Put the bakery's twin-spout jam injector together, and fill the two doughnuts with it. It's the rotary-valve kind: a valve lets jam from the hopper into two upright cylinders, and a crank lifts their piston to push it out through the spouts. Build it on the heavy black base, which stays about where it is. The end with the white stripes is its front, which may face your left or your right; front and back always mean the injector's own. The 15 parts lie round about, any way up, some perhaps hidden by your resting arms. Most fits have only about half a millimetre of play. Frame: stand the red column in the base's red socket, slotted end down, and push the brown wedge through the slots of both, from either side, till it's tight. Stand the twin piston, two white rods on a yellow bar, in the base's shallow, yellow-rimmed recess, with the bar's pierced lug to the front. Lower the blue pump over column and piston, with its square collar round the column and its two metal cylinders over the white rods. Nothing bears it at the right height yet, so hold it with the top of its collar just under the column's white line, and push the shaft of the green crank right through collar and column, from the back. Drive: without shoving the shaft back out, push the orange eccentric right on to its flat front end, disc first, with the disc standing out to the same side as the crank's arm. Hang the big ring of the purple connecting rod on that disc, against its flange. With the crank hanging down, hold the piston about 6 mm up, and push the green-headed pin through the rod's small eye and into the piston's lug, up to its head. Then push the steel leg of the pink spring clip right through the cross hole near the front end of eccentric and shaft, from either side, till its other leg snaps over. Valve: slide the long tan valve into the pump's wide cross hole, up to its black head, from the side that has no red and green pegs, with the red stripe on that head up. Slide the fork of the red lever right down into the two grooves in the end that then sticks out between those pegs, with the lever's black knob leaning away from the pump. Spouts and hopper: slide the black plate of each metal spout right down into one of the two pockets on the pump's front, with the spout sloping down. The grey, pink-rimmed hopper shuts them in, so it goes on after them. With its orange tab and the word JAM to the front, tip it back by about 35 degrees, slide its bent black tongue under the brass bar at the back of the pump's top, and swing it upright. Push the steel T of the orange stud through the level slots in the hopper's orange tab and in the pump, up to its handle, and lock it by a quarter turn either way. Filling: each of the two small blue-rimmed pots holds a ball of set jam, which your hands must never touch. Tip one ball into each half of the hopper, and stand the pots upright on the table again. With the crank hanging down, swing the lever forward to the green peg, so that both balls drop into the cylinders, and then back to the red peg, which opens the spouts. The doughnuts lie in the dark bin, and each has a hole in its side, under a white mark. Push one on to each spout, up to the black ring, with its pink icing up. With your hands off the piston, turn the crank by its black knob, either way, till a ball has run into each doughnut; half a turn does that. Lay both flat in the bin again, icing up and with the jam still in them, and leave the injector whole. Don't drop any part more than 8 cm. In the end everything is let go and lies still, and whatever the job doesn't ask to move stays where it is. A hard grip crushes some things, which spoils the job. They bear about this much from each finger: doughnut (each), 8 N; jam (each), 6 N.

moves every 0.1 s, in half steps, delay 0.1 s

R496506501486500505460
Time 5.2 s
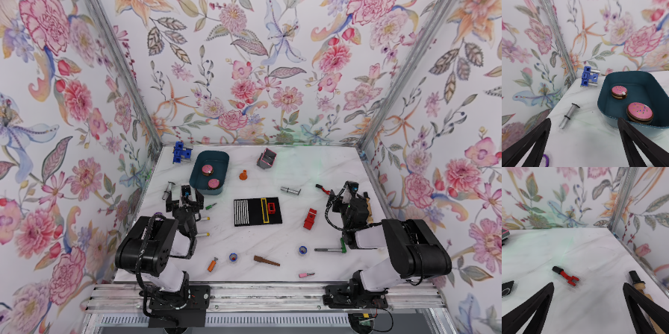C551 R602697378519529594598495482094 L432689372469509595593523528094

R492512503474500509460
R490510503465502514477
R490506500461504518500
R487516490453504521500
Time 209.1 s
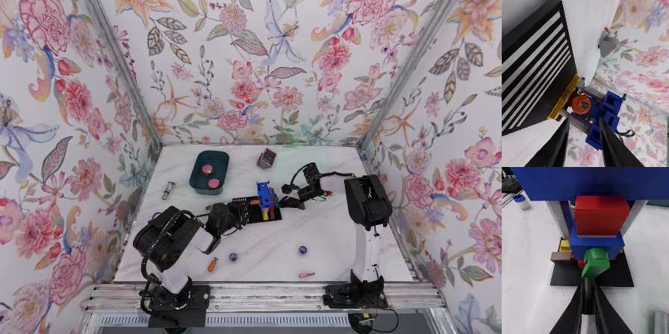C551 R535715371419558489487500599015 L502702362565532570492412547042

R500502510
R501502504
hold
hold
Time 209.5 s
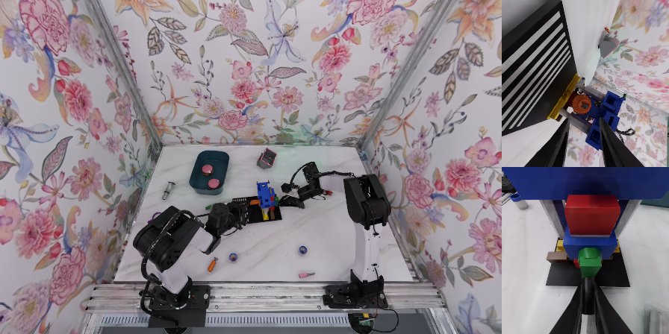C551 R535715372419558490487500599015 L502702362565532570492412547042

R501500502500502500526
R501498502500500500526
R507494500500500500516
R513490500
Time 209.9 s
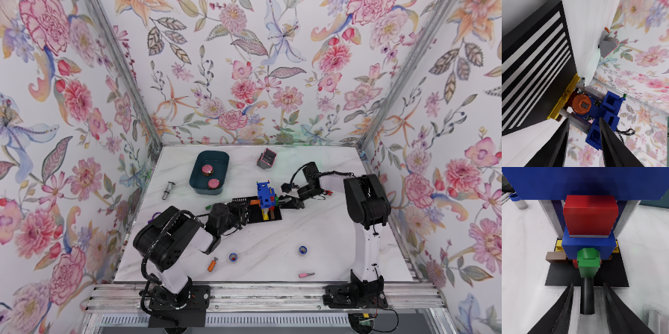C551 R535715373419558490487499599040 L502702362565532570492412547042

R522486499
R530480497
R542470498
R549464495
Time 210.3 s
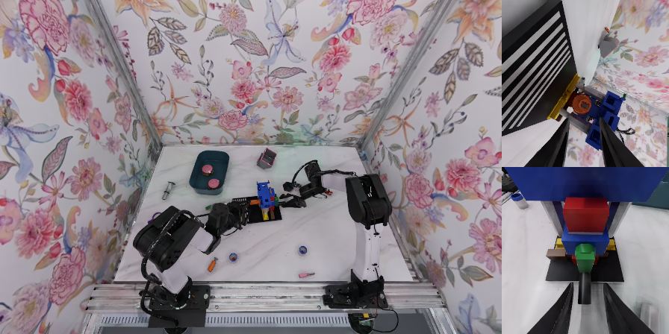C551 R538713374419558491488499599040 L502702362564532570492412547042

R535466493
R520474487
R506480485
R502482486
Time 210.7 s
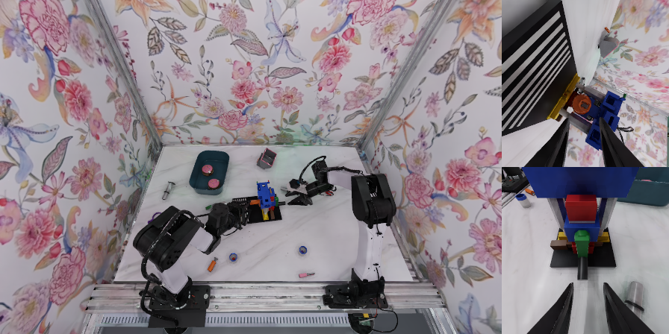C551 R543711375419558491488500599040 L502702362564532570492412547042

R500482490
R500482490
R500482493
R499484496
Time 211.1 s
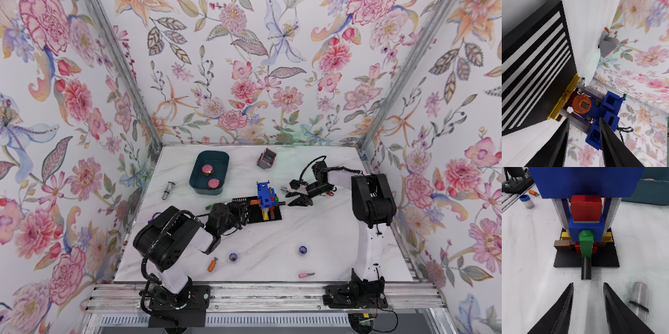C551 R544711374419558489488501599040 L502702362564532570492412547042

R499486498
R499494498
hold
R500504497
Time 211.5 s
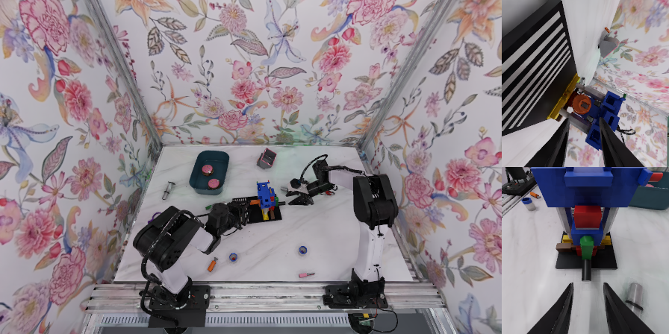C551 R543709374419558490488499599040 L502702362564532570492412547042

R500504497
R500504497
R500504497
R500504497
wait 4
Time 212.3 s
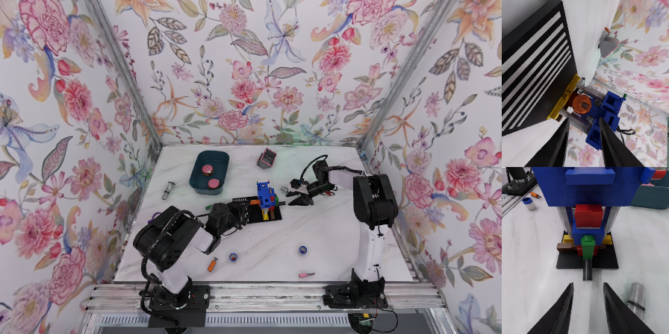C551 R544709373419558490488500599040 L502702362564532570492412548042

hold
R517476499500510497500 L489492498501504512521
R535452496501522494500 L478486497504508522521
R542442498501526494500 L474482495507510525511
R554432504502534493500 L473478488506516531500
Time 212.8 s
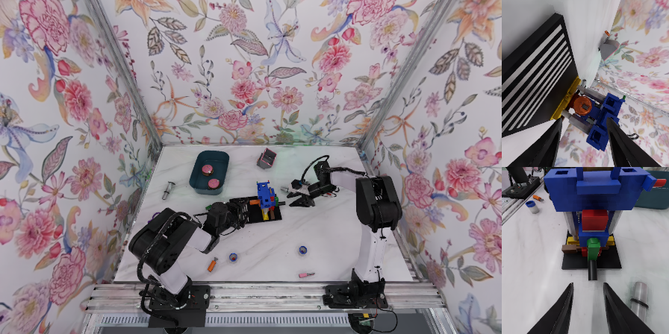C551 R545703370418557494492500600040 L498700363563534570497411546063

R562440505500540490500 L473488481502522536500
R557460499496536488500 L475492481501522534500
R558458496496540488500 L473490478501524537500
R561458494497544490500 L470496470500528543500
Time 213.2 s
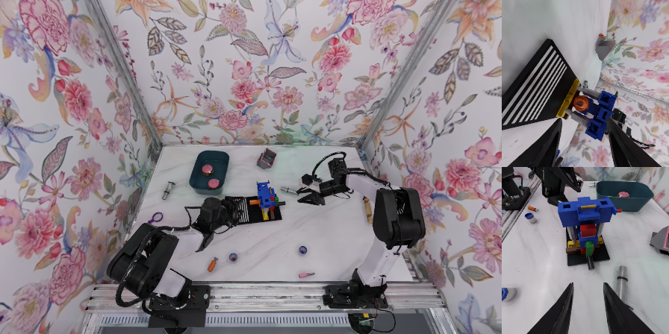C551 R553693369419559508509498600040 L493698361562542567513411543063

R554470494496538491500 L477498473498524537500
R558466494498542491500 L472498466499528538500
R561466491497546492500 L467502460496532541500
R569468478495554494500 L456498456495534546500
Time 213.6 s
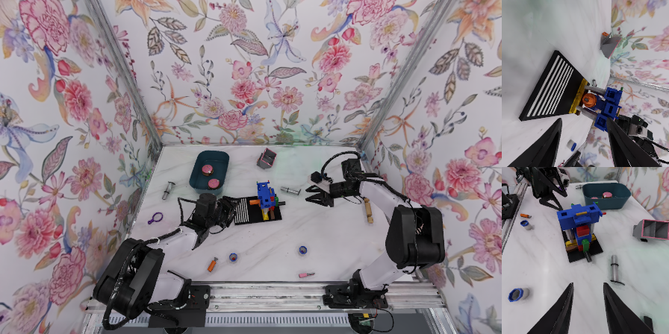C551 R560686365423560522527499596040 L487698358559553560533415541063

R570462477499558496500 L456494453495538546500
R567466479500558497500 L457498447494542548500
R565474480500558500500 L456504443491544547500
R565482483498558501500 L455506441490546546500
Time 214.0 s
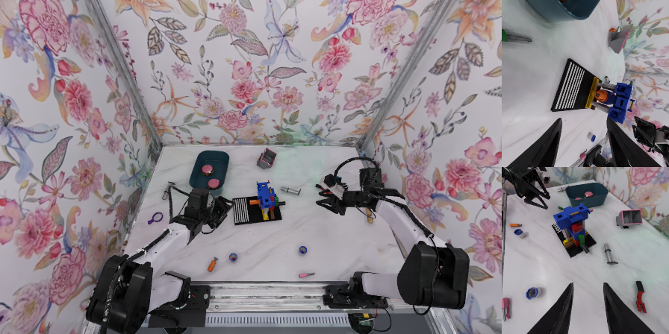C551 R569679357431559541550498586040 L479697354554566552557426536063

R562486483500558503500 L456500443488546544500
R559490485501556504500 L456496446489548541500
R556492488504554505500 L456494448489550541500
R544496502502540503500 L453498455486550538500
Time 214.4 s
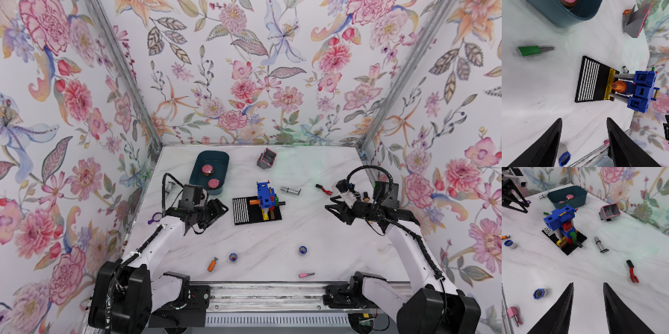C551 R576676350441557557570500572040 L471696349548578540576440525063

R532498516501526502500 L452502456484552538500
R524498525500518497500 L449502463485552537500
R521500524502514496500 L447500467485552537500
R520500523502512496500 L442500474487552535500
